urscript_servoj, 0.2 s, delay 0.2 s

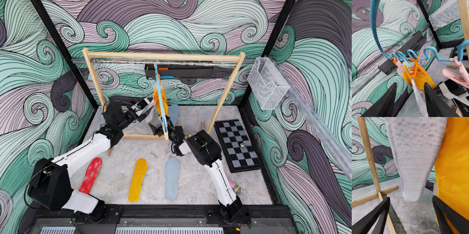R joints 34 136 69 76 -14 2, 467 67 159, 65 74 17, 75 -66 1, 80. L joints -22 86 61 24 16 37, 429 80 344, 79 -62 -1, -50 -63 -59, 52. Camera -126 -64 877, 65 1 -76, 1 -100 -1
servoj([0.5898, 2.3657, 1.2121, 1.3301, -0.2416, 0.0397]) # right
rq_move(35) # right
servoj([-0.3756, 1.4946, 1.0619, 0.4173, 0.2768, 0.6377]) # left
rq_move(111) # left

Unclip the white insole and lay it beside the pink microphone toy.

servoj([0.5907, 2.3950, 1.2347, 1.3219, -0.2246, 0.0208]) # right
rq_move(33) # right
servoj([-0.3764, 1.4956, 1.0631, 0.4149, 0.2703, 0.6377]) # left
rq_move(108) # left
